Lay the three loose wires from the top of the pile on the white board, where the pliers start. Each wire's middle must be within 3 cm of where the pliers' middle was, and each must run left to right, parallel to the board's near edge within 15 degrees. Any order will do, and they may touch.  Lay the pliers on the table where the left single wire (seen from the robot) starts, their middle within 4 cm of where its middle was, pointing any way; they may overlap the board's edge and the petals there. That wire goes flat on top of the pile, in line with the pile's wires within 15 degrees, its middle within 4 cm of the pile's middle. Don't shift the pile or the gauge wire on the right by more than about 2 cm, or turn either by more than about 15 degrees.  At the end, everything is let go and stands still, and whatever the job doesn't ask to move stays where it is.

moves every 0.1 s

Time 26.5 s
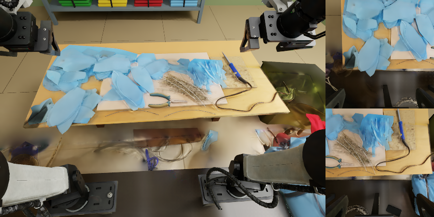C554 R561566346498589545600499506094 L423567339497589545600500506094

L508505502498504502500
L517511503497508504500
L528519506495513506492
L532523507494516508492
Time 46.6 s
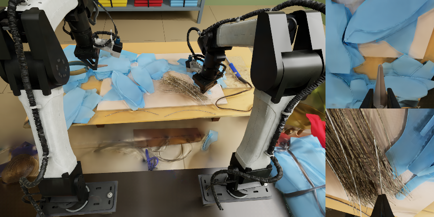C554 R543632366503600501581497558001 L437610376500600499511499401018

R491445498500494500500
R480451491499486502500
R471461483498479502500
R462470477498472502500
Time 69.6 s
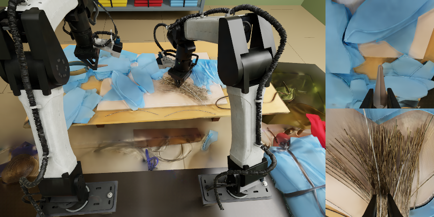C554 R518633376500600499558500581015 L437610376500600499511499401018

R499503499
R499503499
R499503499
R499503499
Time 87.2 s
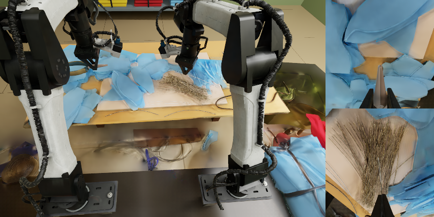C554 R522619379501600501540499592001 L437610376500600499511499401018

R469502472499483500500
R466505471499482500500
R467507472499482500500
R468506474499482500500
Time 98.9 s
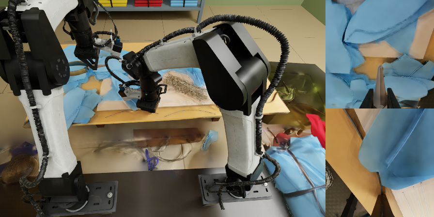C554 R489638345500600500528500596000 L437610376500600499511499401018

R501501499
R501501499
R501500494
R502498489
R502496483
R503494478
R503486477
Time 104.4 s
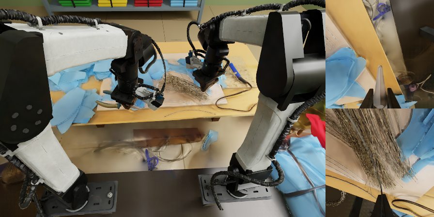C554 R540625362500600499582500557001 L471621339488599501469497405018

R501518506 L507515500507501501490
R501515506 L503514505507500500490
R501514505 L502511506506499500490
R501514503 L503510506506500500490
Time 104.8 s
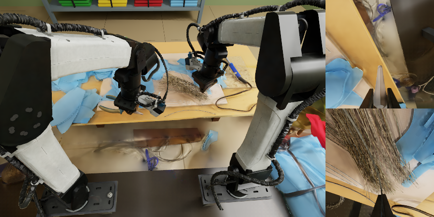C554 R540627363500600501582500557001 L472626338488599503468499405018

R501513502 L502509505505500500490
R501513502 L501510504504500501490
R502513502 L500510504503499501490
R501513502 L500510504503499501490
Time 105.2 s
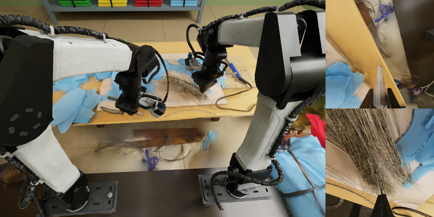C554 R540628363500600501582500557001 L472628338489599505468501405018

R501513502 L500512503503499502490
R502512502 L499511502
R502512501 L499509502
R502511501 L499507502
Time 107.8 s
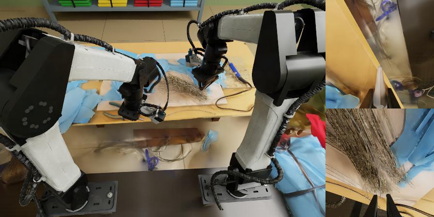C554 R540625365500600499583500555013 L472637339487599507469503405018

R501466493 L501501501
R501467493 L501502501
R501468495
R501467496
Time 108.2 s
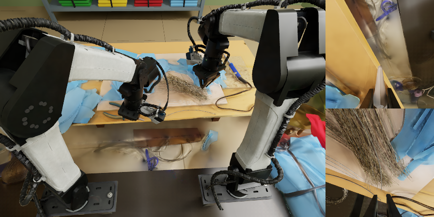C554 R540621364500600497583501555013 L472637339487599507469503405018

R500467497
R501468496
R500468497
R500469497503500500500
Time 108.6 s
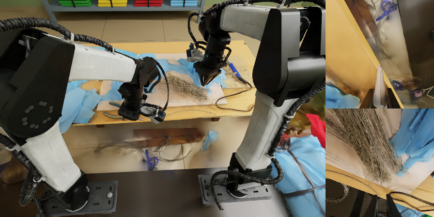C554 R540618364500600497583501555013 L472637339487599507469503405018

R500472497503500500500
R501476496
R501477496
R501478497503500500500
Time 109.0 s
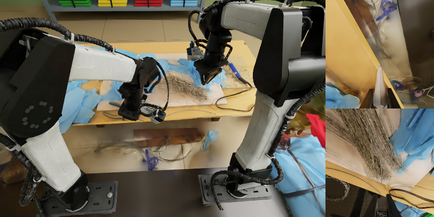C554 R540616364500600497583501555013 L472637339486599507469503405018

R500480498503500500500
R500487498
R500496498
R500502499
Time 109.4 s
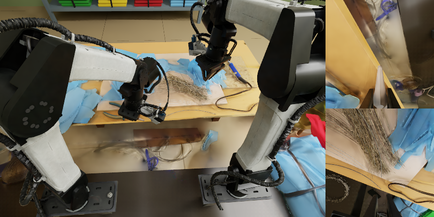C554 R540611363500600500583500555013 L472637339486599508468503405018

R500503500
R500503501
R500503501
R500503501
R501503501
R501503501
R500503501
R500503501
R500503501
R500503501 L501500499499501499514
R500503501 L501500499499501499510
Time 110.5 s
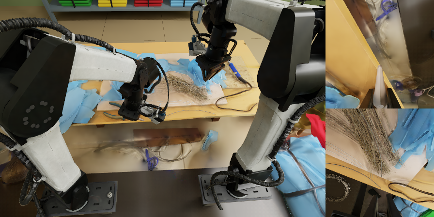C554 R540611363500600499584500555013 L472638339486599508468503405019

R500503501 L501500499499501499508
R500503501 L500499497
R500502501 L500499497
R500502501 L500499498
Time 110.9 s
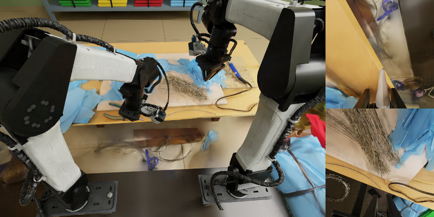C554 R540611363500600499584500555013 L472638340487599508468504405028

R500502501 L500491498
R500502501 L500483498
L500469498498499498500
L499455499497499496500
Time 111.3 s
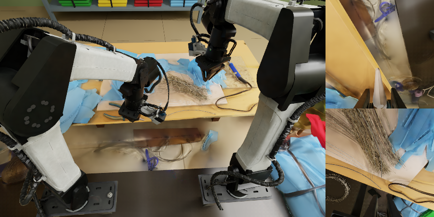C554 R540611363500600499584500555013 L473636339488599505467501405028

L500441502497499493500
L498433500496500491500
L497437495496500491500
L497445491495501492500
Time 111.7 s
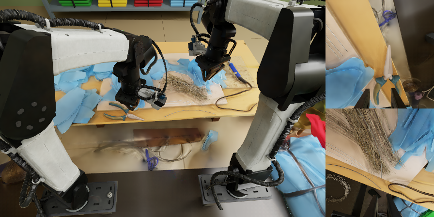C554 R540611363500600499584500555013 L474623342496600503469501405028

L496461487495501495500
L497472488497501498500
L497478490
L497480494
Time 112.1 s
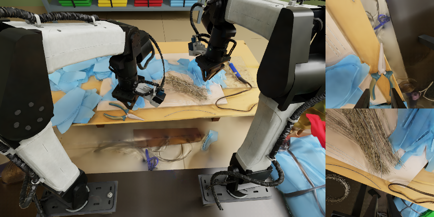C554 R540611363500600499584500555013 L473619340498600497468497405028

L498480496
L498480498
L499481499
L499487499
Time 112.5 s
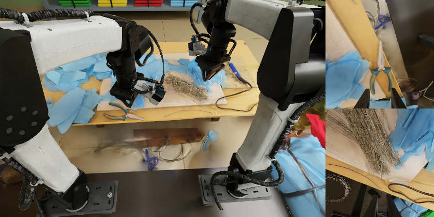C554 R540611363500600499584500555013 L473615339499600499468499405028

L499495499
hold
hold
L500502501
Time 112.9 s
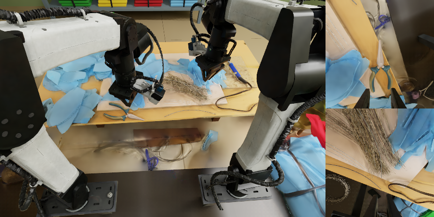C554 R540611363500600499584500555013 L473614339499600499468499405028

L500502501
L500502501
L500502501
L500502501
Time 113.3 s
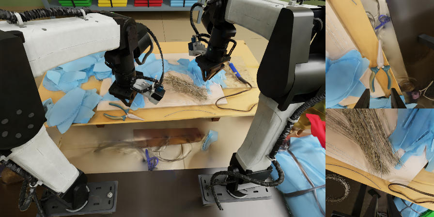C554 R540611363500600499584500555013 L473614339499600499468499405028

hold
hold
hold
hold
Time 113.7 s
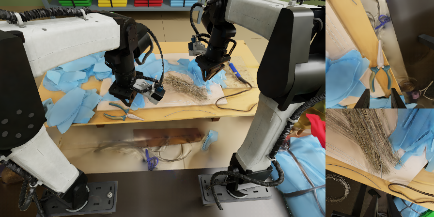C554 R540611363500600499584500555013 L473614339499600499468499405028

hold
hold
hold
hold
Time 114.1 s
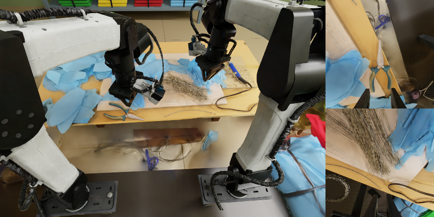C554 R540611363500600499584500555013 L473614339499600499468499405028

done
